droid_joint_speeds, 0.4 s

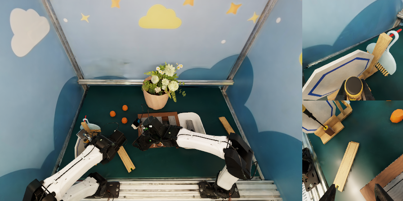R joints 60 99 71 -19 -13 15, 207 115 146, 16 68 -72, 78 -53 -33, 60. L joints -32 58 39 -73 -64 -92, 187 372 175, 47 78 -42, 86 -51 1, 19. Camera -125 58 890, 64 -1 -77, 0 -100 2

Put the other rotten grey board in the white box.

[-0.15, -0.11, -0.11, -0.03, -0.05, -0.18, 0.34, 0.00, 0.02, -0.07, 0.09, 0.00, 0.00, 1.00]
